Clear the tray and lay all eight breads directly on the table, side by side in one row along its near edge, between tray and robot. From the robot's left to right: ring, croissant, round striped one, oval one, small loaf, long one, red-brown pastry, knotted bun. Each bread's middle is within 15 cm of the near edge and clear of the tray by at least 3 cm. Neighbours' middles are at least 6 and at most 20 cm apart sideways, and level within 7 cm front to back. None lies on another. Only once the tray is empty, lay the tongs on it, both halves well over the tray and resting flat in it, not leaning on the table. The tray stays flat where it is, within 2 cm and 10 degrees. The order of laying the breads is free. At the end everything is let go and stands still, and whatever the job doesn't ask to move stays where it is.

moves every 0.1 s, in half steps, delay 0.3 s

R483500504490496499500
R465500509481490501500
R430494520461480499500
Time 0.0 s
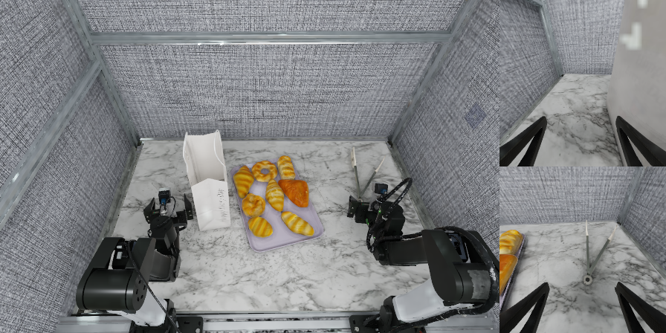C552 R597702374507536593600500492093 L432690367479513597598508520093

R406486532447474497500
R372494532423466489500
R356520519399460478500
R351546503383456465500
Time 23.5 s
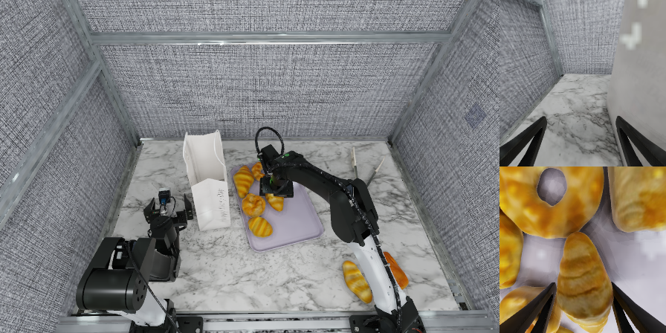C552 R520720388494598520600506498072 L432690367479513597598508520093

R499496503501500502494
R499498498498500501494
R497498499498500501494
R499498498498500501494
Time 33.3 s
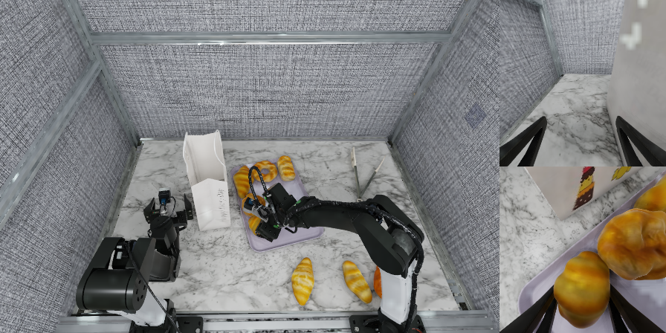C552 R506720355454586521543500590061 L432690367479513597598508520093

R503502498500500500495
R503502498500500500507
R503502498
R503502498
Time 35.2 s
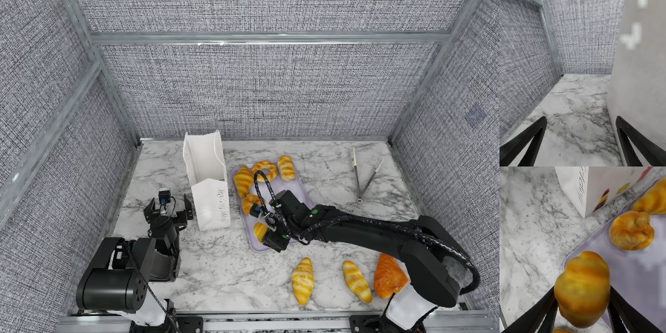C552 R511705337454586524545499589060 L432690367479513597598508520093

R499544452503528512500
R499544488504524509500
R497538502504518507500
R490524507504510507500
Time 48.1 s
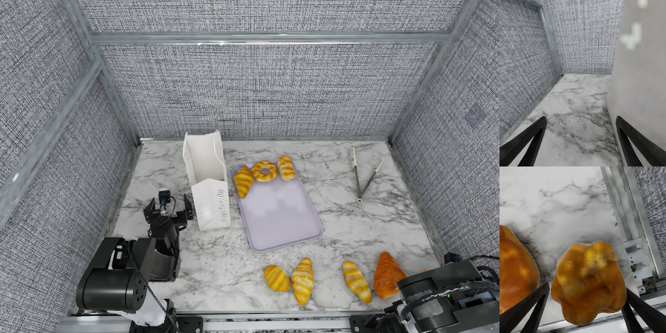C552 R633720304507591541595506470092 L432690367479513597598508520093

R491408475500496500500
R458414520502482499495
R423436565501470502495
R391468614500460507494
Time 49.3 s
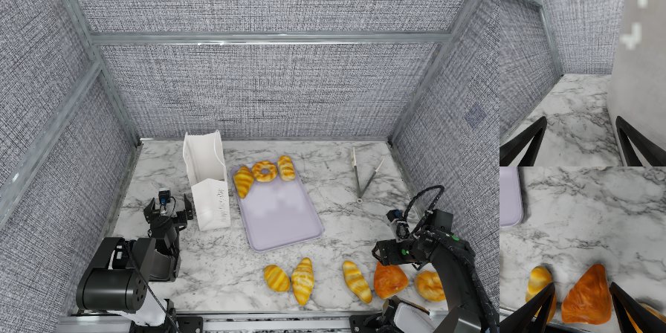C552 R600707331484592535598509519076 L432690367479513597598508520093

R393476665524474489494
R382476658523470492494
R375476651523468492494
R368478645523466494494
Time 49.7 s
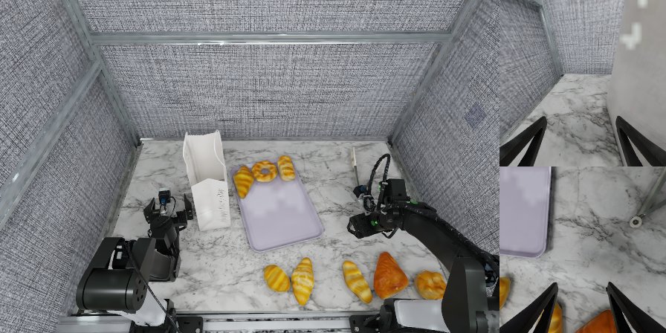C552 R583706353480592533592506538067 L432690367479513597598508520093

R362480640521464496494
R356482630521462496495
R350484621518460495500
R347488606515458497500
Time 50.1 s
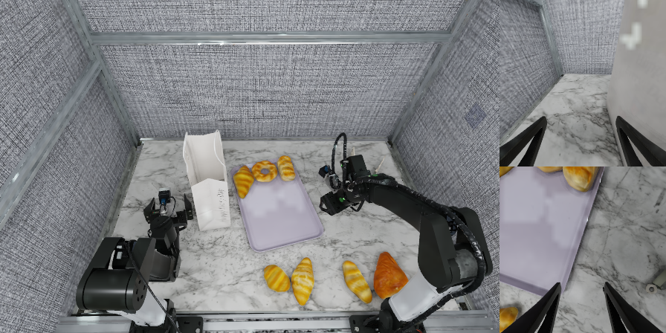C552 R561705373474591533582503557059 L432690367479513597598508520093

R347492599512458497500
R363498579509460496500
R379500564507464496500
R415504538502472496500
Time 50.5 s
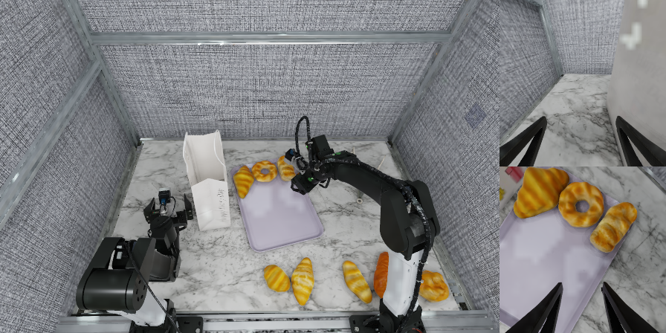C552 R537703392467588533568498573055 L432690367479513597598508520093

R440504525502480496500
R469508508501488497500
R483508504501494497500
R487506502
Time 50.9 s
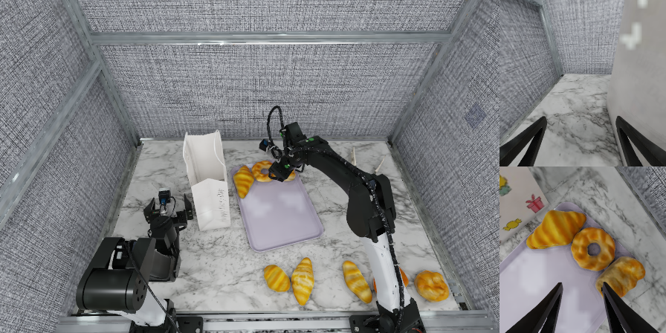C552 R518702403461587530554495584055 L432690367479513597598508520093

R486504507
R485502510
R483502511506498501500
R485502510
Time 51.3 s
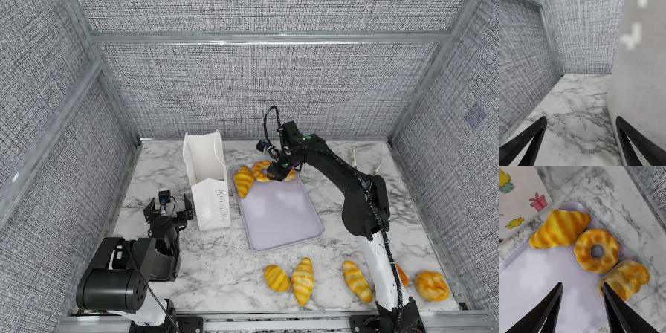C552 R518703403462588527552496586055 L432690367479513597598508520093

R488500508
R494496509
R498494508
R501496509
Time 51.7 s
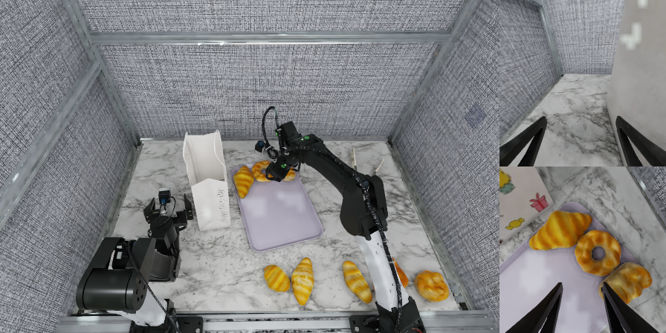C552 R516704403461588527551496586055 L432690367479513597598508520093

R502498506
R503498505
R504500502
R504500502
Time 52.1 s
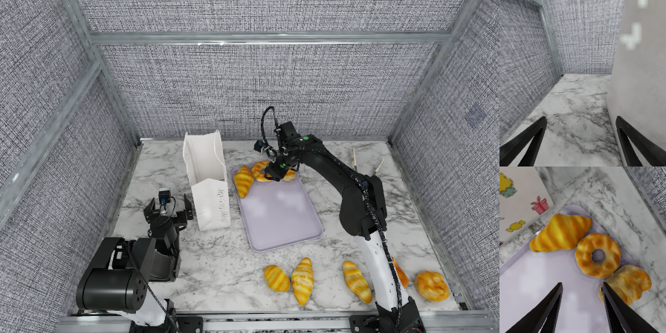C552 R515703404461588528550495586055 L432690367479513597598508520093

R504500502
R504500502
hold
R493514507
R484530513
R473562520
R462588523
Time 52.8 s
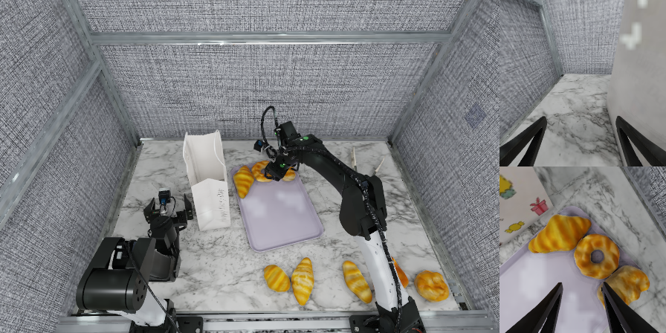C552 R515703404461587529551494586055 L432690367479513597598508520093

R460584519
R464568514
R473536511
R482512512
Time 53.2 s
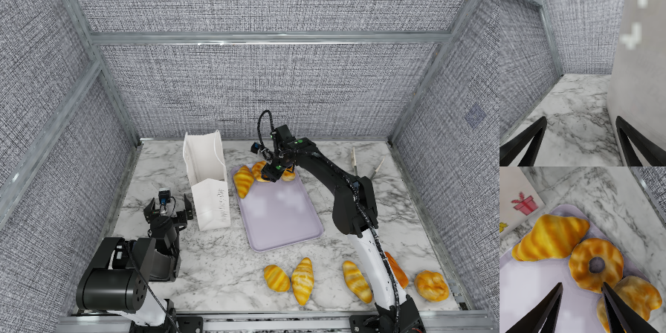C552 R512713408461588529550494586055 L432690367479513597598508520093

R488502508
R492502503
R494504499
R495504496
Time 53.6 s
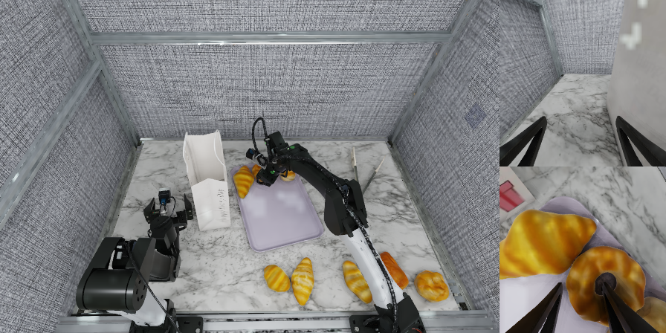C552 R508720410461588528549494587055 L432690367479513597598508520093

R495504496
R495506496
R495504496
R496504498
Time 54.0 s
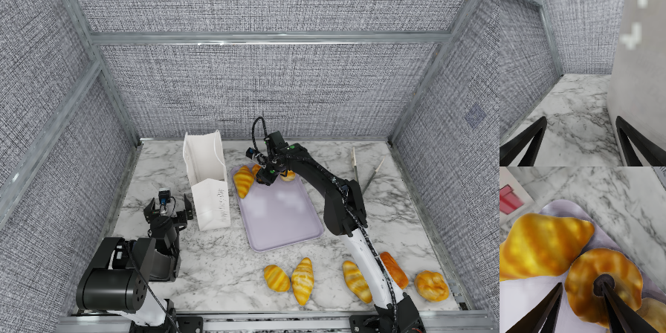C552 R508720410461587529550493587055 L432690367479513597598508520093

R498506497
R499504498
R502502499
hold
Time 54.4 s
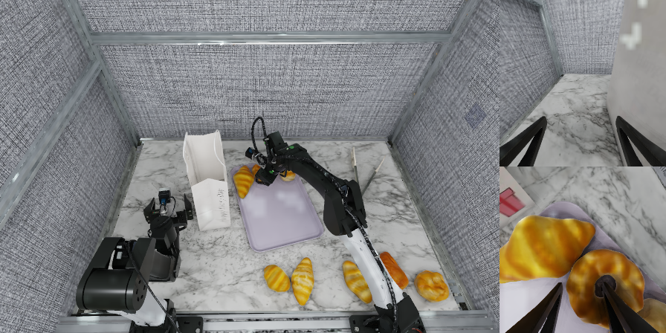C552 R507720410461587529551494586055 L432690367479513597598508520093

hold
hold
hold
R506504484495502496495
R509504470490504492495
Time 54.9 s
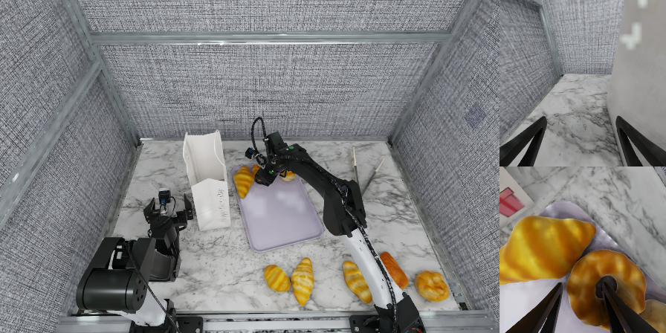C552 R507720410461587529551494586055 L432690367479513597598508520093

R513500455487506487494
R519496435479506483500
R523498420473508482500
R526498413471510481500
R527496417471510481500
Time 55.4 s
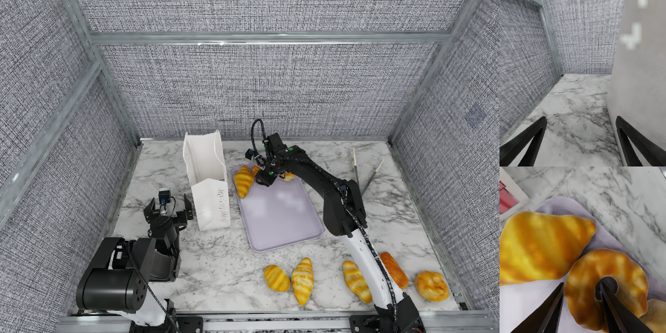C552 R508721409463588530552493585048 L432690367479513597598508520093

R527496422473508482500
R524494438478506486500
R523494451481504489500
R518492462484502491495
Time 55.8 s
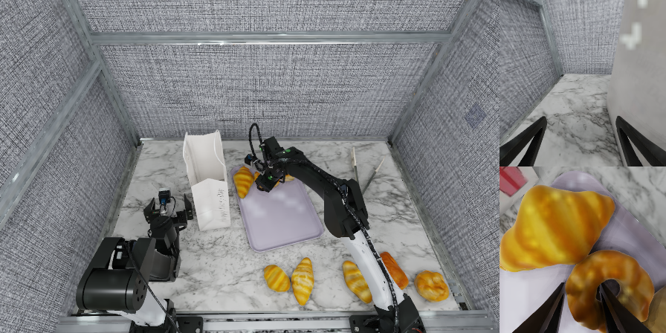C552 R509722402470592524555496583047 L432690367479513597598508520093

R517492467487500492495
R516490470487500492494
R517490472490500492494
R517490474490500492495
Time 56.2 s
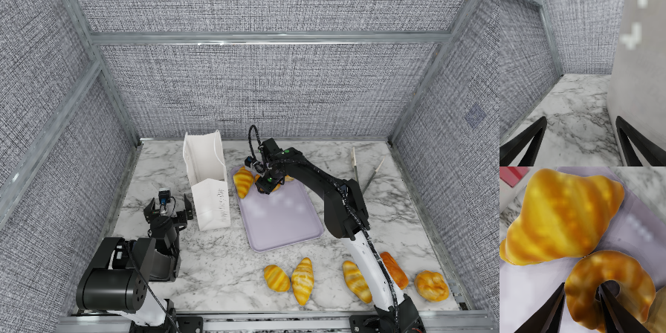C552 R509722399472594521557498582045 L432690367479513597598508520093

R513490479492500496495
R508492487495500496507
R503492493
R500492500
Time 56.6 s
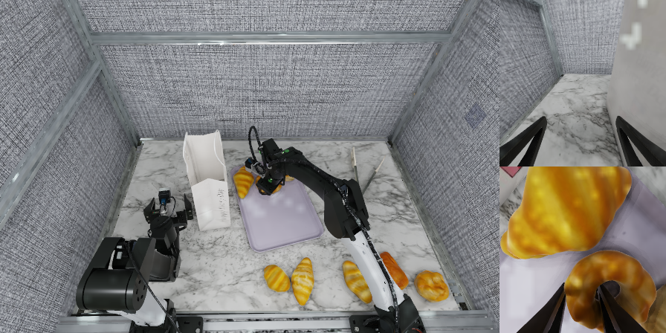C552 R511722396475595518557500582042 L432690367479513597598508520093

R498492504
R496492505
R496494508
R496494508
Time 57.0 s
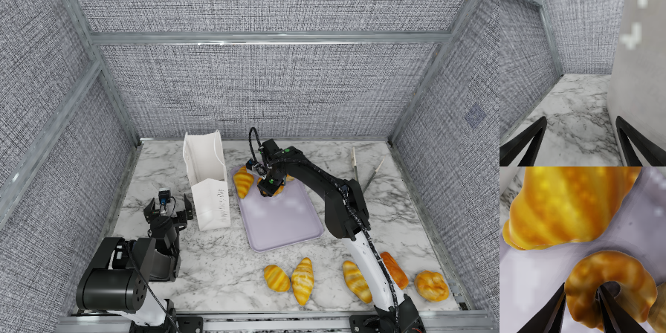C552 R512722394477596515557501582042 L432690367479513597598508520093

R496494508
R496494508
R496494508
R496494508
R496494508
R496494508
R496494508
R496494508
R494494506
R496496505
R498496504
R498496504
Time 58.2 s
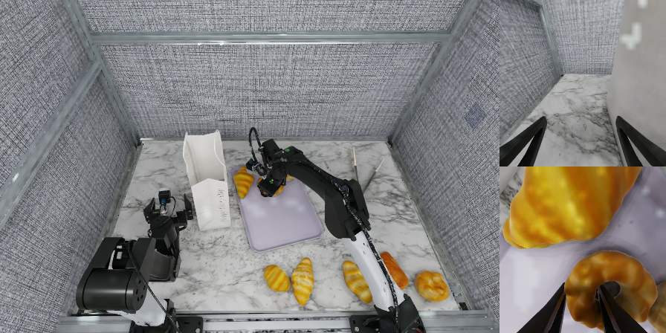C552 R512722394477596515557501582042 L432690367479513597598508520093

hold
hold
hold
R502502496
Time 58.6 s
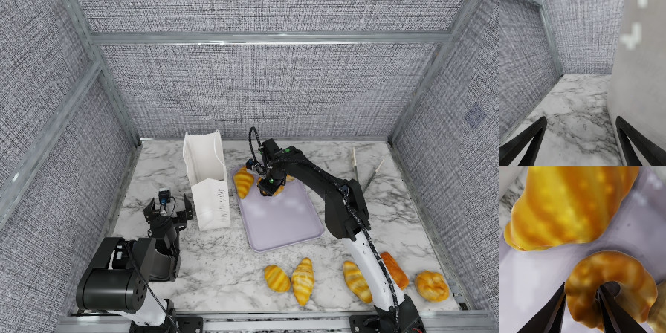C552 R512721395476596516557500582042 L432690367479513597598508520093

R502502496
R504486492
R507472488
R511438476
R517410465497496499500
R519412417495476496500
R517428374494458494500
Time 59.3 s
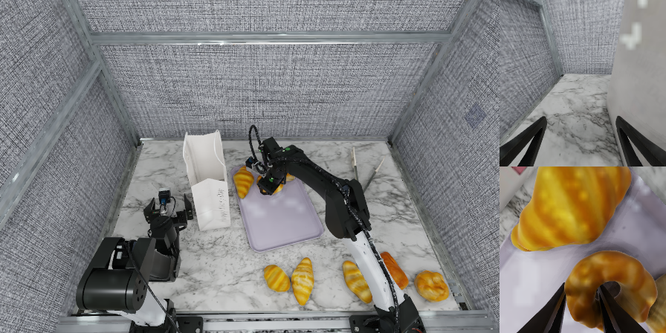C552 R512718395476596517557500582042 L432690367479513597598508520093

R510470330491434494500
R495498319492418496500
R477518321496410501500
R468524329497406502500
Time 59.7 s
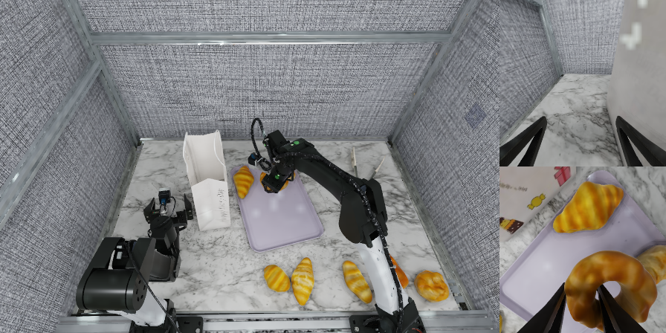C552 R515703383475596516548498588042 L432690367479513597598508520093

R448522335498404504500
R432518341498402504500
R412518347496402505500
R405522350494404502500
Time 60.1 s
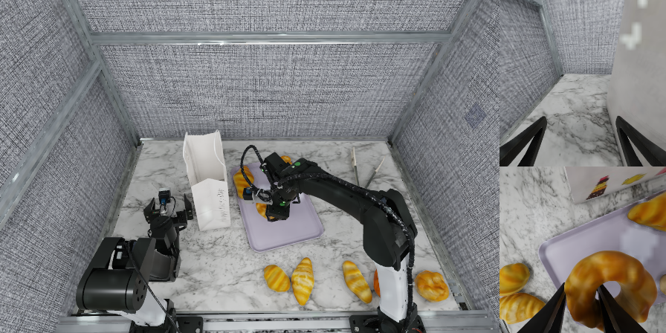C552 R513702354474597502507500600042 L432690367479513597598508520093

R405524357489408495500
R406530363487412487500
R391560380492418491500
R383582393495422496500
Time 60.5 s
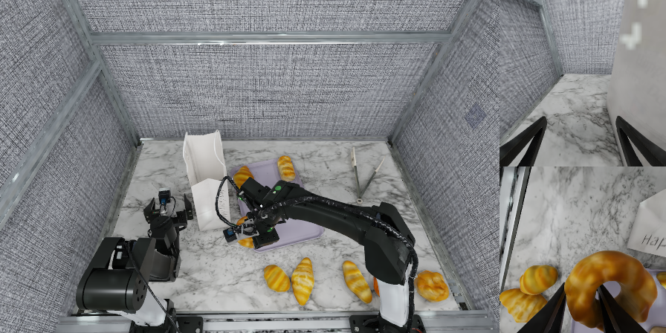C552 R497700331472596492459495591042 L432690367479513597598508520093

R424612418493442493500
R466630438491462487500
R511624462488480482500
R522610478488490482500
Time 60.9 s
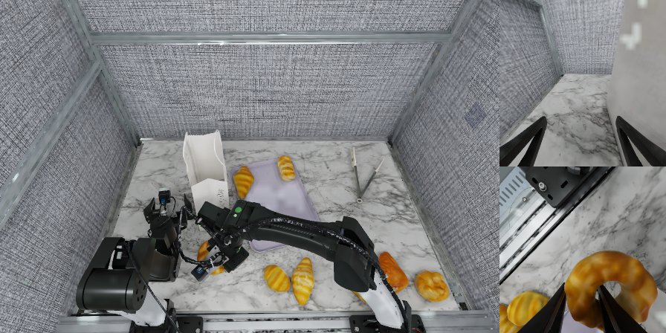C552 R474702313473595484425490566042 L432690367479513597598508520093

R525592483489494483500
R523582484487496484500
R524572486487496484500
R523566487487498484500
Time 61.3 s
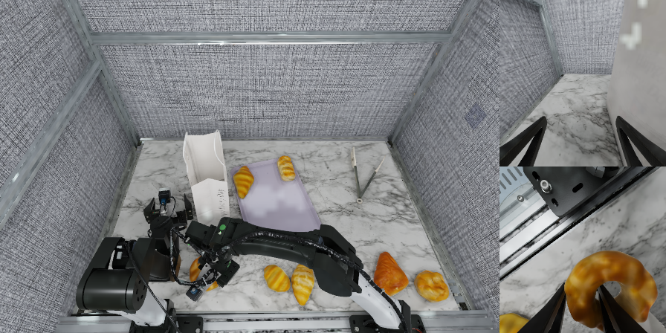C552 R471712308478596481418492557042 L432690367479513597598508520093

R524562486487498484500
R524560486487498484500
R524560486487498484519
R524560486487498484519
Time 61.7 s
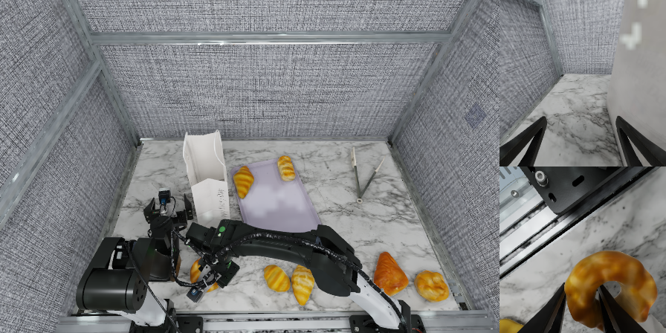C552 R471715308478596481418493557042 L432690367479513597598508520093

R524554486490498485512
R519534489493498490500
R509510496
R504496499
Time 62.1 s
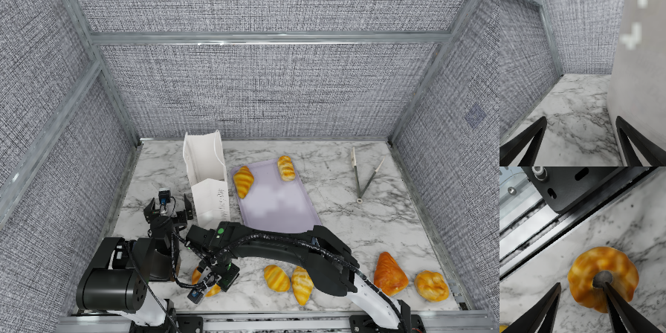C552 R472719307481596478417497556060 L432690367479513597598508520093

R503496501
R501496502
R502496503
R502496503
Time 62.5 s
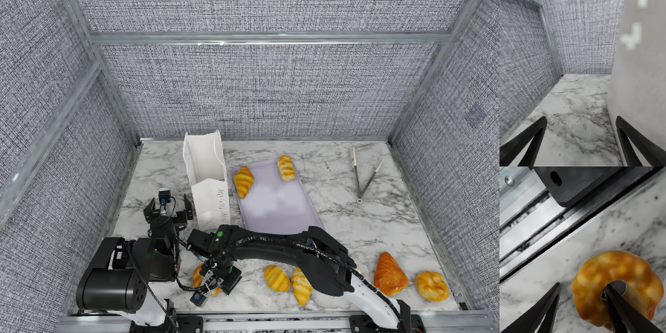C552 R473722305484596476417501556060 L432690367479513597598508520093

R501496502
R501496502
R501496502
R501496502
R501496502
R501496502
hold
hold
R498496501
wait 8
R498496501
hold
hold
R498496501
R499482503
R501468504
R501458504
R502454506
R502464503
R502472503
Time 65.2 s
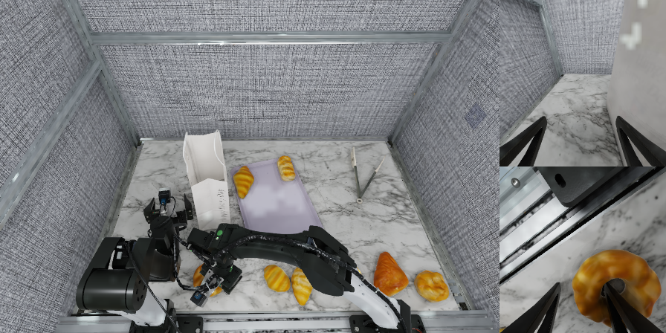C552 R474721306485596475417502556060 L432690367479513597598508520093

R501482502
R499486503
R497486502
R495486503
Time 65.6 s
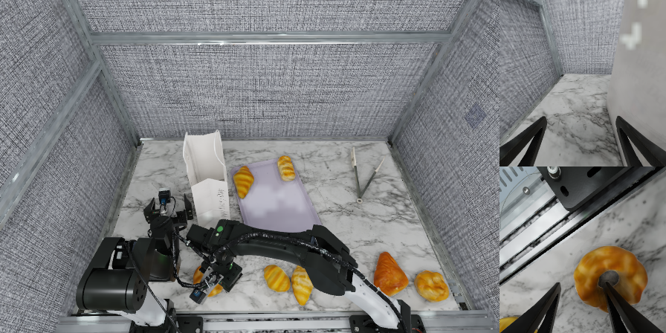C552 R474717306486596475417502556060 L432690367479513597598508520093

R495488503
R497490502
R498494501
hold
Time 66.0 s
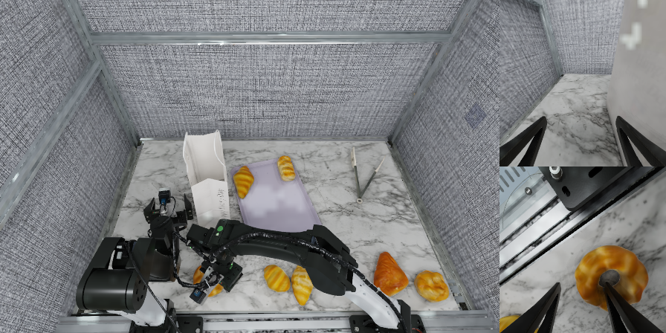C552 R474717306486596475417502556060 L432690367479513597598508520093

hold
R500506500
R500506500
R500504500
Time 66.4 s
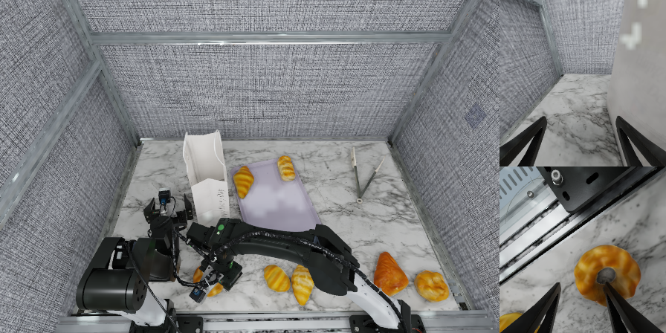C552 R474715306484596476417500556060 L432690367479513597598508520093

R500504500
R500506500
R500504500
R500504500
R500504500
R500504500
R500504500
R500504500
R500504500
R500504500
R500504500
R500486500
R500470500
R515446512497510499532
R533428521494520499532
R577438554488550501517
R611448580482576505500
R627466601477596513500
R610476614481604522500
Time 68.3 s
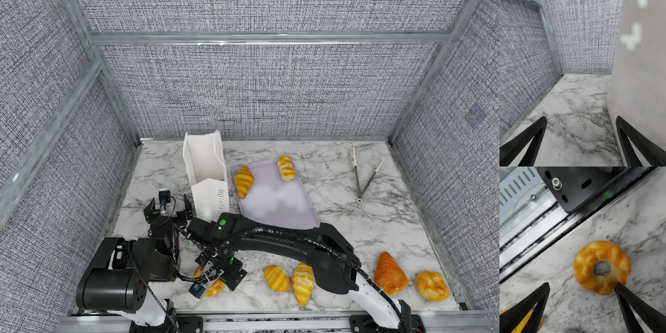C552 R476710309483596477420500560092 L432690367479513597598508520093

R579484625484610530500
R555484634484612534500
R523482650489616538500
R504480661493618540500
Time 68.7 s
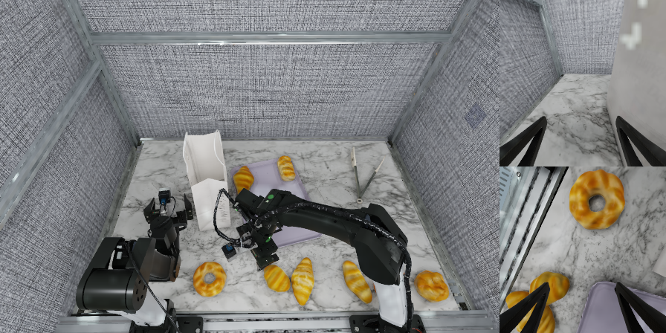C552 R501706326472594480456506590092 L432690367479513597598508520093

R479478670499616542500
R465474679503616544500
R452480688509616539500
R446488697511614534500
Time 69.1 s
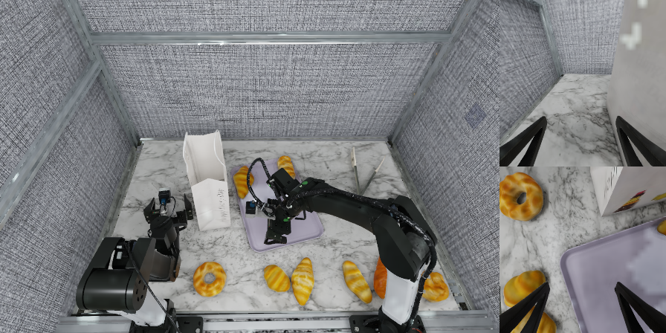C552 R510706349454589500514508599092 L432690367479513597598508520093

R445490681513602530500
R452484662516592528500
R464480623516572523500
R472482595514554517500
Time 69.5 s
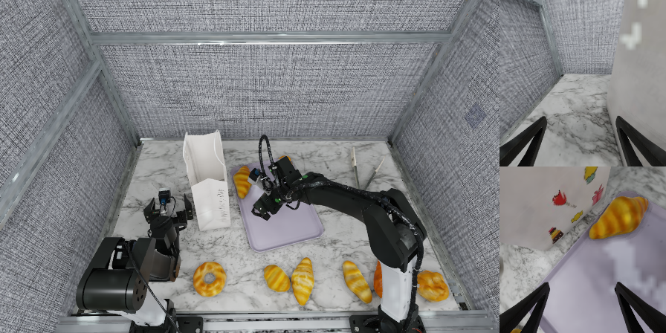C552 R505705374450582529561510578092 L432690367479513597598508520093

R477486559512534514500
R478490536509520511500
R480494521508512509500
R479494519507508507500
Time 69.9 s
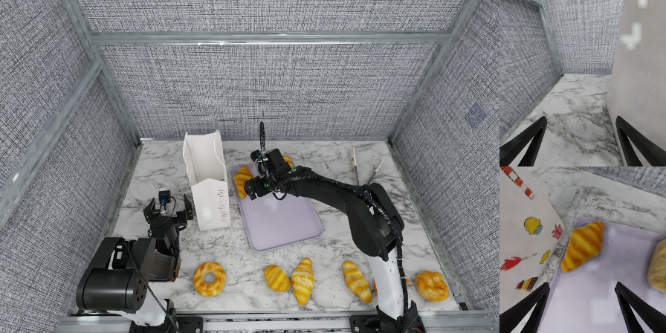C552 R502704391458577548583511554092 L432690367479513597598508520093

R478494517507504507500
R477494516507504507500
R480494513507502507500
R487494509506502506500
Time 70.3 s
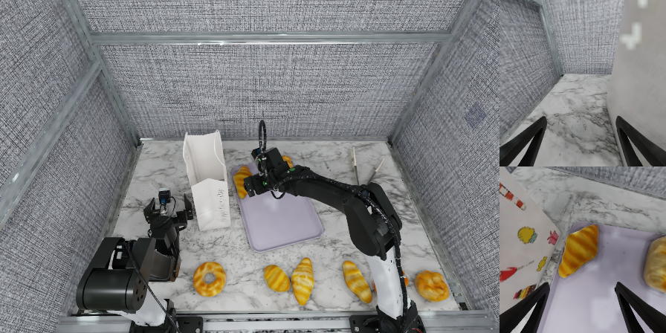C552 R502704392460576551586512549092 L432690367479513597598508520093

R493492507
R497494507
hold
hold
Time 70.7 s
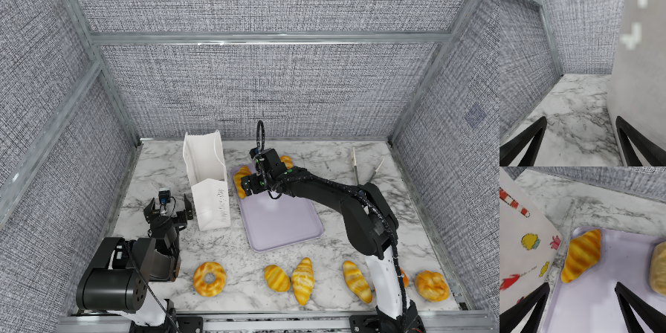C552 R500704394459574553586513549092 L432690367479513597598508520093

hold
hold
hold
hold
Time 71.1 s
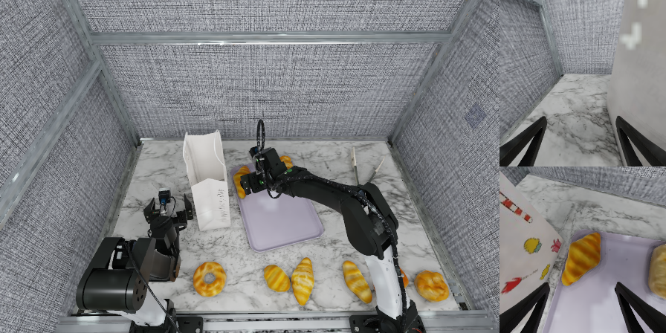C552 R499703394459573554586513548092 L432690367479513597598508520093

R496512505
R490520514
R480542528
R472560538
R470564542
R472562540
R479542533
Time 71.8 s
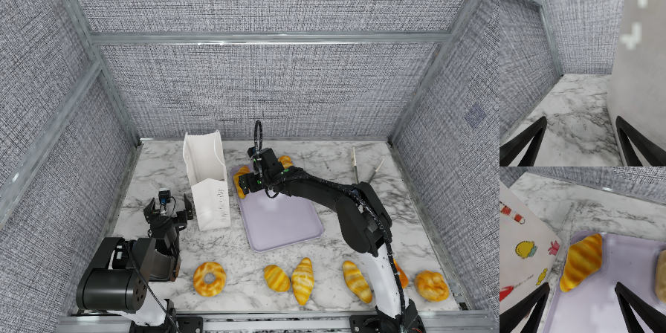C552 R497707397459573554587513548092 L432690367479513597598508520093

R484524527
R491510518
R493504514
R497502509
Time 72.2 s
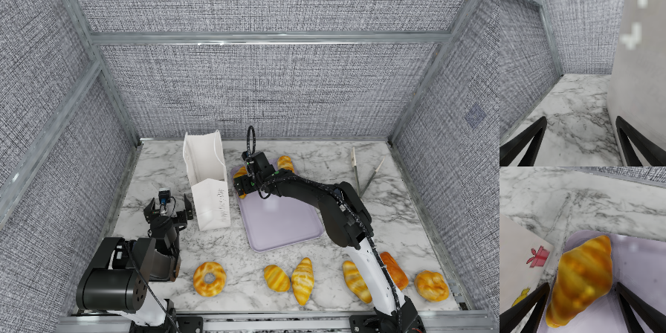C552 R492718403459574553587513548092 L432690367479513597598508520093

R502502506
R504502502500500500495
R504502502498500501495
R504502502498500501494
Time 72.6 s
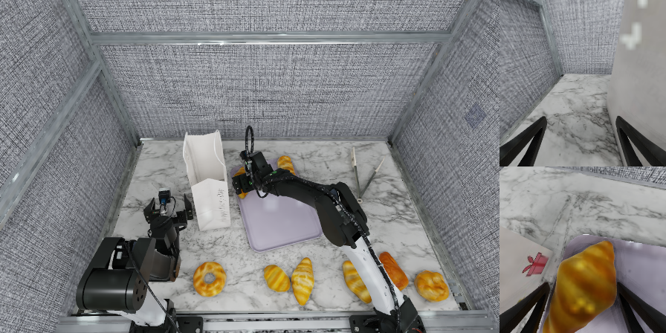C552 R491719405459573554587513548092 L432690367479513597598508520093

R504502502500500500494
R500502500500500500494
R500502500500500500494
R501502502500500500494
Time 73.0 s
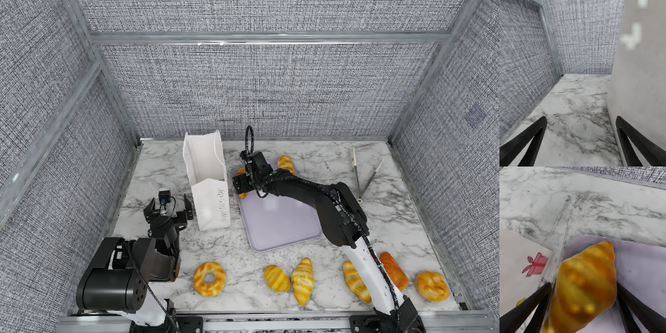C552 R491719405459573554587513548085 L432690367479513597598508520093

R500502500500500500494
R500502500500500500494
R500502500500500500494
R500502500500500500494
